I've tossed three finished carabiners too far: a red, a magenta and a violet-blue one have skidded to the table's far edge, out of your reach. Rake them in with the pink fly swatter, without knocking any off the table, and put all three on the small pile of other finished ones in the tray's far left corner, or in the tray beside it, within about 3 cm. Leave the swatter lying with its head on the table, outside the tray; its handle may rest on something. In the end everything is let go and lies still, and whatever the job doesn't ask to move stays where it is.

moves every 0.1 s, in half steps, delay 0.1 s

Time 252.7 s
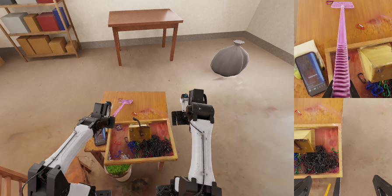C546 R546648351497588548600501505095 L443676367507579561599501488021

L489526373475502502490
L487526373475502502490
L487528375475502502490
L485528372475502504490
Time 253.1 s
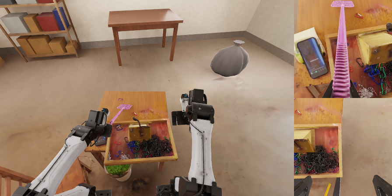C546 R546648351497588548600501505095 L441674352507581558599500487021

L485528372475502504490
L485528376475502506490
L482522396485504506490
L481516416495508505490
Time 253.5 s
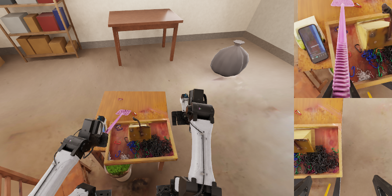C546 R546648351497588548600501505095 L440673338508582556599500486021

L479506452510506502490
L482494485525508498490
L485496530529504496490
L490496563529504496490
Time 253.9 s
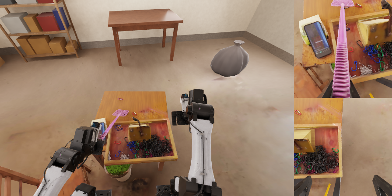C546 R546648351497588548600501505095 L436671331508577563599501487021

L499496573527506498490
L504500582518506499490
L507502586512506498490
L506500592510506500490
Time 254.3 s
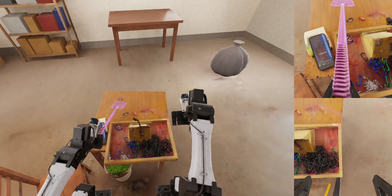C546 R546648351497588548600501505095 L433672342507571570599501490021

L506494594510506500490
L507484596512506498490
L507472598516504499490
L507474600516504499490
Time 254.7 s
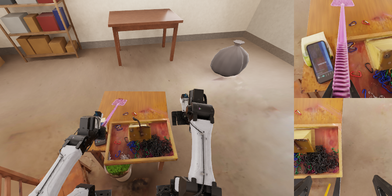C546 R546648351497588548600501505095 L433676356506573569600501491021

L505482598514504500490
L504484594512504500490
L504484594512504500490
L504484594510504500490
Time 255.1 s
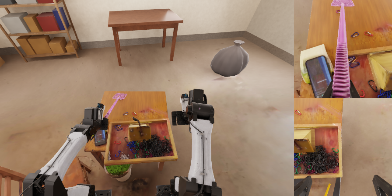C546 R546648351497588548600501505095 L433677371505571571600501492021

L504486594510504500490
L504488594508504499490
L502490591508504499490
L502492589508504499490
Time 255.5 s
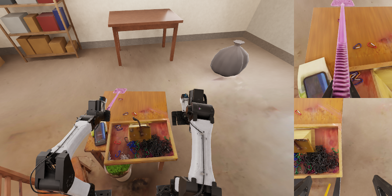C546 R546648351497588548600501505095 L432677386504569572600501494021

L504494580504504501490
L503496569
L504500537490504500490
L503508507480504501490
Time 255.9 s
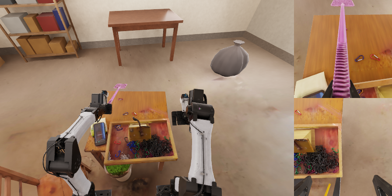C546 R546648351497588548600501505095 L432677400503568573600501495021

L503520480467504503490
L501532466461504502490
L501542456457506503490
L502548448455506503490
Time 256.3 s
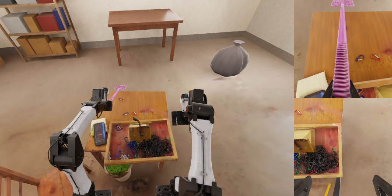C546 R546648351497588548600501505095 L432677401503574567600501495021

L500538423461506502490
L497526402469504501490
L495526386471504502490
L495524366469506501490
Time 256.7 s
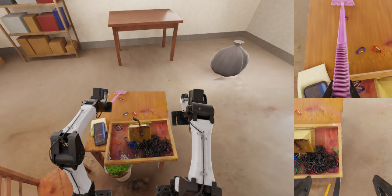C546 R546648351497588548600501505095 L431678396503580560600501495021

L495524362469506501490
L495526364471506502490
L497526364471506502490
L497524364474506500490
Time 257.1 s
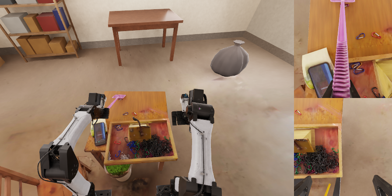C546 R546648351497588548600501505095 L430677381502583556600501495021

L497524366474504500490
L497524366474504500490
L499524366474506500490
L498524368474506500490
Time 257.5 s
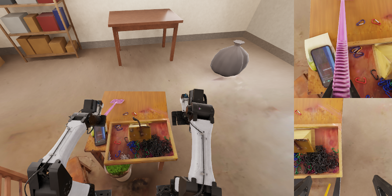C546 R546648351497588548600501505095 L429676366502585553600501495021

L498524368474506500490
L498524368474506500490
L498526370474506500490
L500526368474506500490
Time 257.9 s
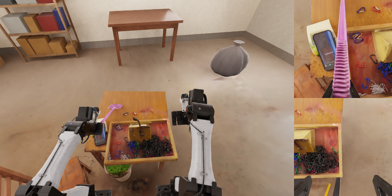C546 R546648351497588548600501505095 L427674352501586551600502495021

L500526366474508498490
L502526369474508498490
L502520383482510497490
L505514400488514496490
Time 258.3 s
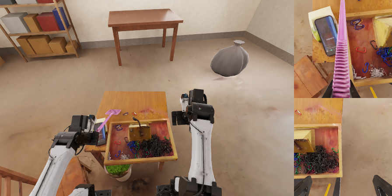C546 R546648351497588548600501505095 L426673337501587549600502495021

L502504438505514495490
L498494471521512493490
L493498505530510492490
L489502531535510493490
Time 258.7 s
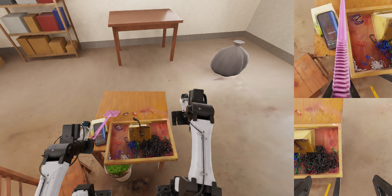C546 R546648351497588548600501505095 L423672329502584554600501495021

L482522550531508497490
L479538559527508498490
L478544561522508499490
L476546563522506499490
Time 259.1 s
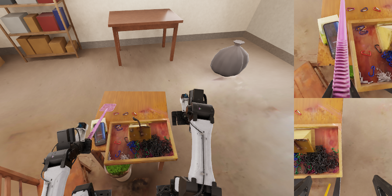C546 R546648351497588548600501505095 L418677335502576564600500498021

L473544567522506499490
L471546566522506499490
L471544566522506501490
L471542566524504502490
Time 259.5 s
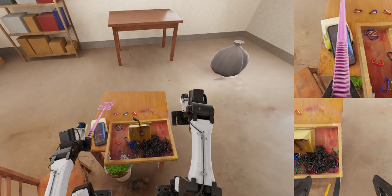C546 R546648351497588548600501505095 L412687343501574568600499501021

L471542566524504504490
L479544559520504503490
L488540551517506505490
L496534540514506504490
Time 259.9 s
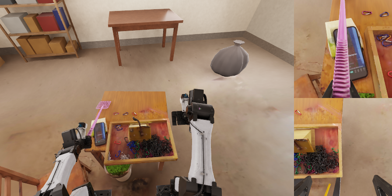C546 R546648351497588548600501505095 L406698351499571571600499503021

L499526530512506502490
L500522524510506502490
L504516515508506501490
L509518509506506501490
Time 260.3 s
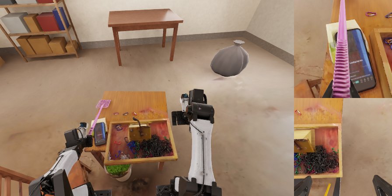C546 R546648351497588548600501505095 L405703356498568573600500503021

L511518506504506501490
L514522504502506498490
L512524500500506498490
L512524500498506498490
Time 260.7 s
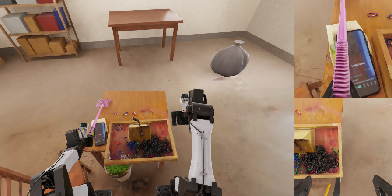C546 R546648351497588548600501505095 L404705358497567574600501503021

L514524500498506498490
L514520498498506498490
L515518494498506498490
L518516491496506497490
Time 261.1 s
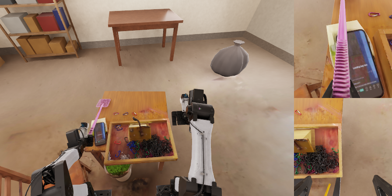C546 R546648351497588548600501505095 L403706359497566575600501503021

L518514491496506497490
L518514491496506497490
L518514491496506497490
L516514490496506497490
L516514490496506497490
L518514491496506497490
L516514490496506497490
L516514490496506497490
L516514490496506497490
L516514490496506497490
L516514490496506497490
L516514490496506497490
L516512490496506497490
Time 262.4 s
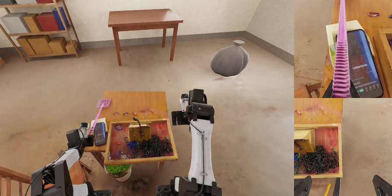C546 R546648351497588548600501505095 L404706359497566575600501503021

L513512492496506497490
L509510491
L507510491
L507508493
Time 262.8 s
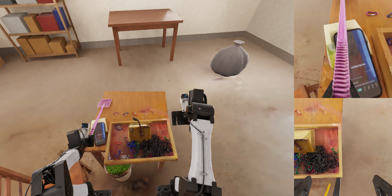C546 R546648351497588548600501505095 L405707359499566575600501501021

L507508493
L505508493
L505508493
L505508493
L505508493
L505508493
L505508493
L505508493
L503508492
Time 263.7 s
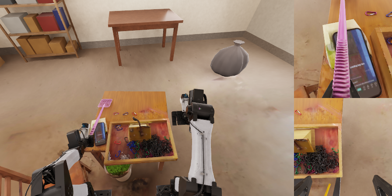C546 R546648351497588548600501505095 L405707359500566575600501500021

L503508492
L503508492
L503508494
L503508494
L509518493500502498490
L515530492502504498490
L515526494502504498524
L510516500500502498524
L504504503502500500520
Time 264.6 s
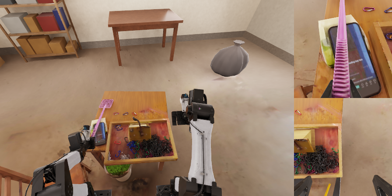C546 R546648351497588548600501505095 L407711357502566575600500498033

L496490510506498503500
L494488511506498503500
L492486513508498503500
L491464521506498503500
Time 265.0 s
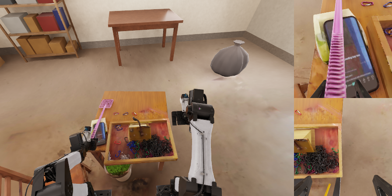C546 R546648351497588548600501505095 L408713356503568574600499497044

L491442529504498503500
L495412548499498504500
L496386564499496506500
L506412576493492505508
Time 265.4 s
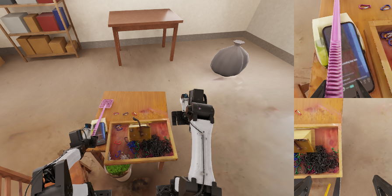C546 R546648351497588548600501505095 L409707360505569572600499495044

L515456573485486504508
L518496568480484501500
L514514567478480501500
L511504575483478503500
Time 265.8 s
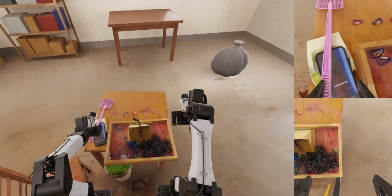C546 R546648351497588548600501505095 L415700371505574567600499493051

L511494585487478504500
L514492589489478504507
L514496589489478504507
L513500585487478504500
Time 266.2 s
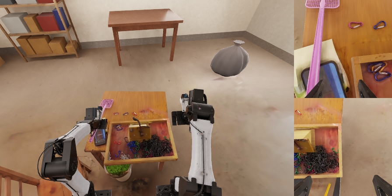C546 R546648351497588548600501505095 L421703384503581559600500496056

L515502583487480504500
L515502583485480504500
L518504580485480504500
L520506578485480504507
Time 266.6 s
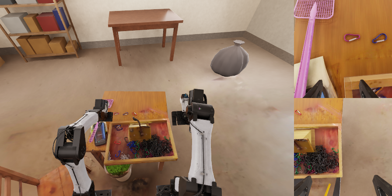C546 R546648351497588548600501505095 L427704397500585552600500500058

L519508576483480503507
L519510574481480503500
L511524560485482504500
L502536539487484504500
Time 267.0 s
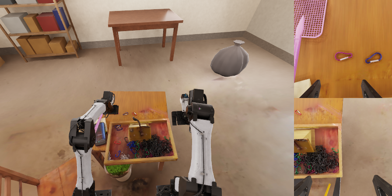C546 R546648351497588548600501505095 L433706412499589546600500503064

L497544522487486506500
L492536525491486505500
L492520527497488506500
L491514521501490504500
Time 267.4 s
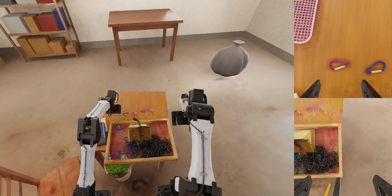C546 R546648351497588548600501505095 L435713416498592539600500506064

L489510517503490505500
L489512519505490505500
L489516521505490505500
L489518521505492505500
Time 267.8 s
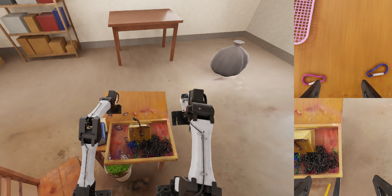C546 R546648351497588548600501505095 L435715416497593538600500506064

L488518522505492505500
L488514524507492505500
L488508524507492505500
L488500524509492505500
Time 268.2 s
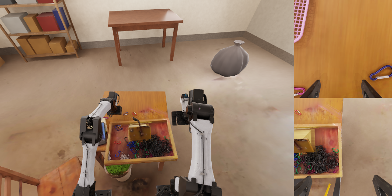C546 R546648351497588548600501505095 L435719416497593536600500506064

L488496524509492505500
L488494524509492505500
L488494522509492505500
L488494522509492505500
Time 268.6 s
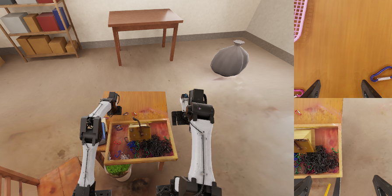C546 R546648351497588548600501505095 L435719416497593536600500506064

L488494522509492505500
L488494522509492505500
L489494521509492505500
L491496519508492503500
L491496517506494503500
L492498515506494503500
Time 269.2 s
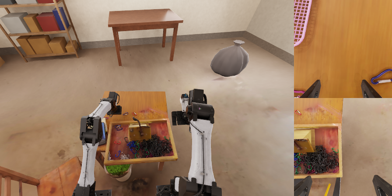C546 R546648351497588548600501505095 L435719417496593538600501507064

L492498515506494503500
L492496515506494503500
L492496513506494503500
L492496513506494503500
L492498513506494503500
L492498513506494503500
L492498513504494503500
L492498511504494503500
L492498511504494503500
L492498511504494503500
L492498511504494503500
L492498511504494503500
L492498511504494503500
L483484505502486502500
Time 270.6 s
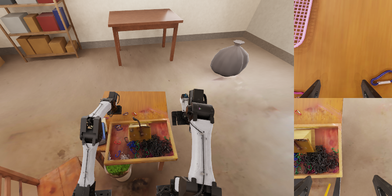C546 R546648351497588548600501505095 L435719418496592538600501508064

L476472498498480502500
L460466484492470499486
L450470472486462498486
L454486469486466498492
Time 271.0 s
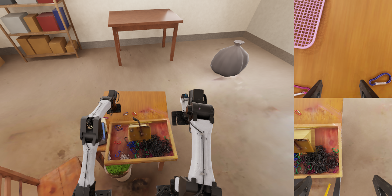C546 R546648351497588548600501505095 L433714418493592538599501516055

L451502466484466498491
L455514467484468498491
L458514469486470498495
L467510479490478498500
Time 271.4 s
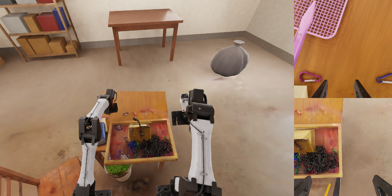C546 R546648351497588548600501505095 L427714414490595531595500532042

L474512484492484499500
L479516489494488501500
L483520491496490501500
L483520491496492501500
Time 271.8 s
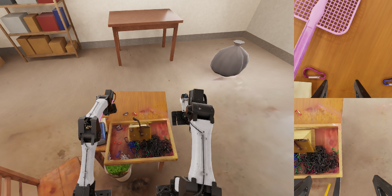C546 R546648351497588548600501505095 L426715413489595528593500537042

L483522491496494501500
L483526491496494501500
L483524491496494501500
L485520494496496501500
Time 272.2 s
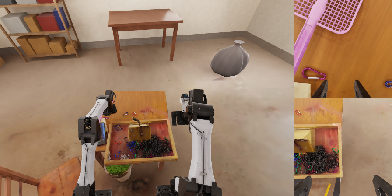C546 R546648351497588548600501505095 L425716413489595528593500538042

L485516494
L485514494
L485512494
L485512494
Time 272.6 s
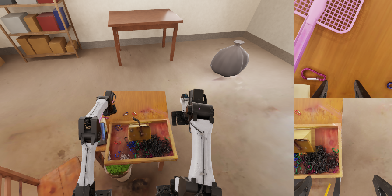C546 R546648351497588548600501505095 L425717413489596527592500538042

L487512494
L487512494
L487512494
L487512494
L487512494
L487510494
L491510495
L495506495
L498504498
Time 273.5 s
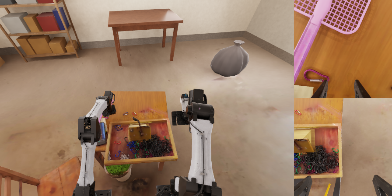C546 R546648351497588548600501505095 L424718412488596526592501539042

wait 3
L494506499500498500500
L490514498
L490518496
L492520497
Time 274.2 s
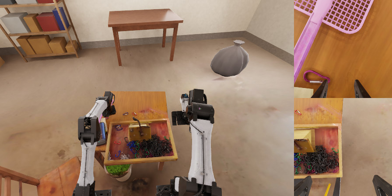C546 R546648351497588548600501505095 L423720412488596525592501540042

L498518500
L500516502
L500516498500500500500
L502522488494500499500
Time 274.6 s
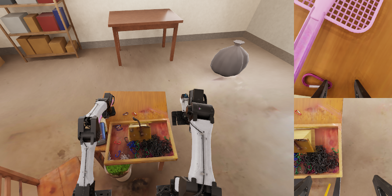C546 R546648351497588548600501505095 L422723412487596526591502541042

L508522485492500499500
L512522486492502499500
L528522486492504499500
L541520486492508499500
L557522485492510499500
L575522483492514497500
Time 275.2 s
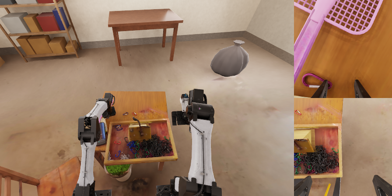C546 R546648351497588548600501505095 L422723412486595526592503540042

L586522483492516497500
L588522481491518495500
L578522478491516495500
L570522478491514495500
